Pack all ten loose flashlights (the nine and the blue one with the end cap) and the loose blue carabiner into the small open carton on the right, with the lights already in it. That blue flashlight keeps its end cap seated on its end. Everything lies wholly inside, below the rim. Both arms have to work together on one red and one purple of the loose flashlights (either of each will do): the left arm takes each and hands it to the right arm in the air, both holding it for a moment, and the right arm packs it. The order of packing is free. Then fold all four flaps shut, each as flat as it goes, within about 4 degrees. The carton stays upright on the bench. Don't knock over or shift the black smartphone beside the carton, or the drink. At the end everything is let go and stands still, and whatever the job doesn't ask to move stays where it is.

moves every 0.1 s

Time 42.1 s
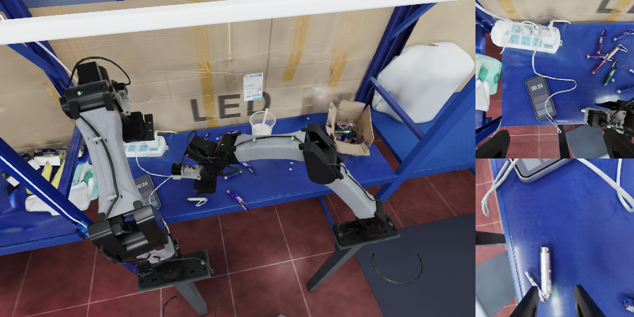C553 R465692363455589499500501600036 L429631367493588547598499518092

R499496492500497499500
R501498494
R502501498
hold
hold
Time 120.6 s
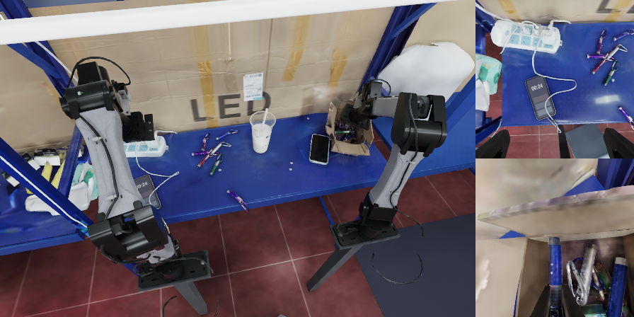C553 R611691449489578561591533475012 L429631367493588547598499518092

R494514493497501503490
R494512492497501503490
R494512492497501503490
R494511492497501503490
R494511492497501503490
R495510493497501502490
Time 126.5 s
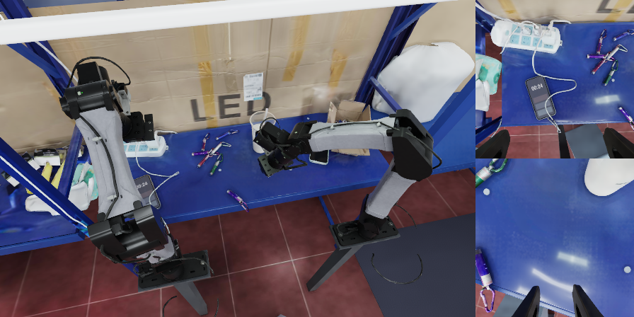C553 R524685379476591533586504551034 L429631367493588547598499518092

R476501490505492499500
R473498492505491500500
R469495492506490501500
R462496488506488501500
R470496491506490501500
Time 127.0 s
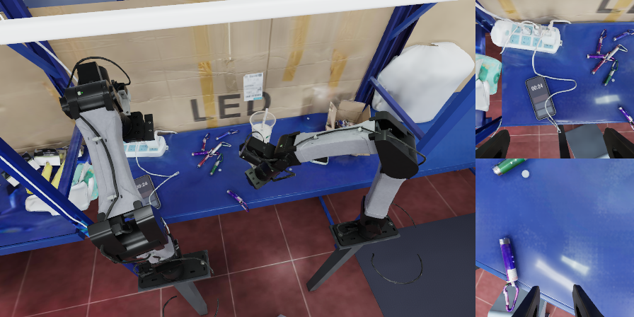C553 R512690371472591530578504562034 L429631367493588547598499518092

R473496494506491501500
R476494496506491501500
R475494496506491501500
R476494496505492500500
R480494498505493500500
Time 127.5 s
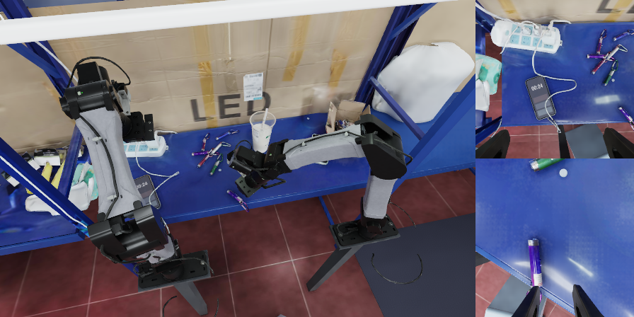C553 R504692366468591528572503570034 L429631367493588547598499518092

R484493500505495500500
R488492501505495500500
R489492501504496500500
R488492502504496500500
R488492502504496500500
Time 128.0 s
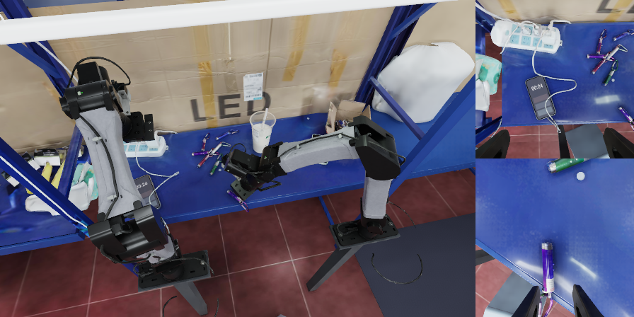C553 R501693364467590527569503573034 L429631367493588547598499518092

R488493501504495500500
R490492501504496500500
R492492503504497501500
R494491504504498501500
R495491505504498501500
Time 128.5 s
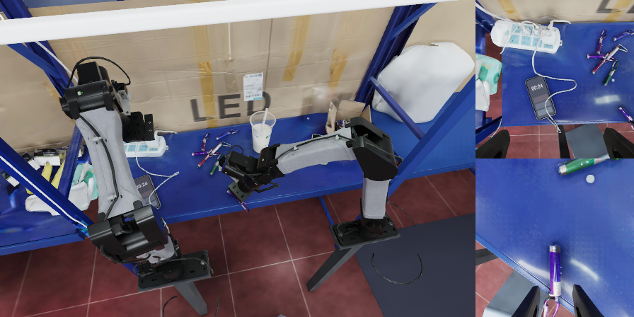C553 R499693363466590527567503574034 L429631367493588547598499518092

R496492505504498500500
R497492505504498500500
R497492505503499500500
R499494505
R500496504
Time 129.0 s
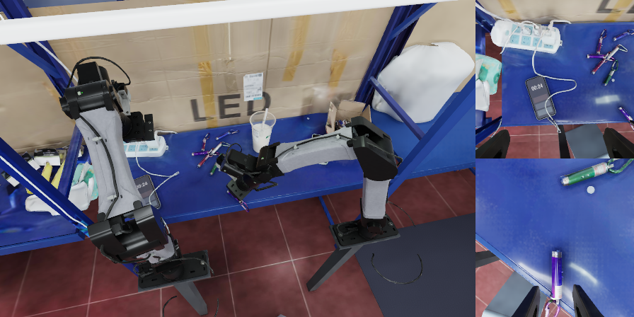C553 R497691364464589529565502576034 L429631367493588547598499518092

R503500502
R504501501
R504502500
R504502500
R504502500
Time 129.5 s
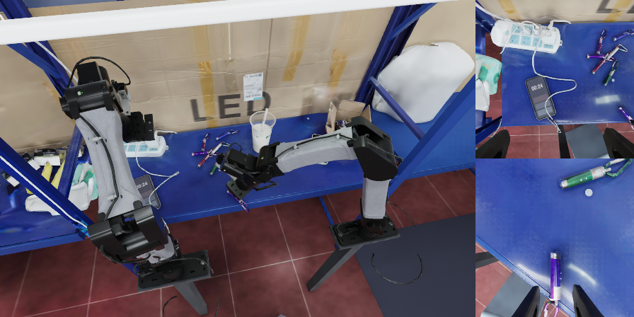C553 R497691364465589530565501576034 L429631367493588547598499518092

R503502500
R503501500
R502501500
hold
hold
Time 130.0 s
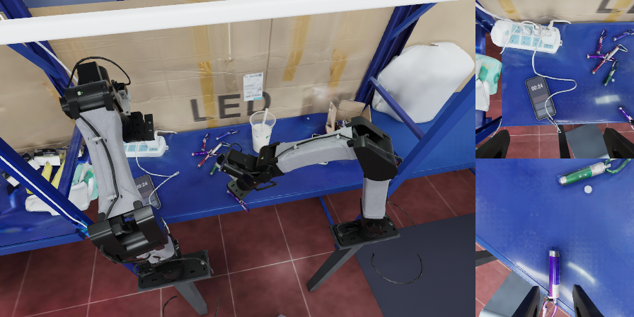C553 R498691364466589529565500576034 L429631367493588547598499518092

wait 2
R500508498
R500516496
R500516496
R500521497
R498521498
R496518498
R495517498
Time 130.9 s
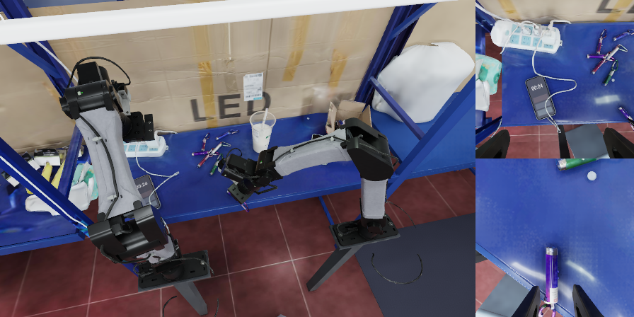C553 R499697364468590529565499576034 L429631367493588547598499518092

R495514499
R495514499
R496513498
R496513498
R497513498
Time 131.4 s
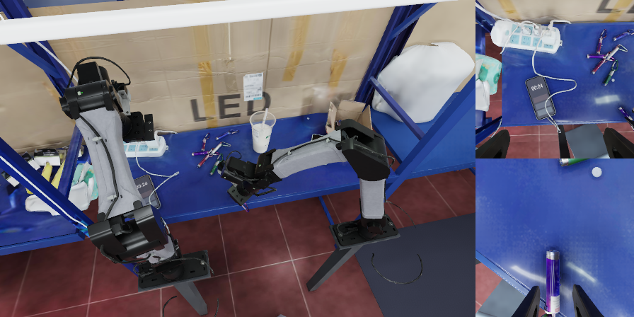C553 R498699364467590529566499576034 L429631367493588547598499518092

R497512498
R498512498
R498510498
R498508498
R498507498
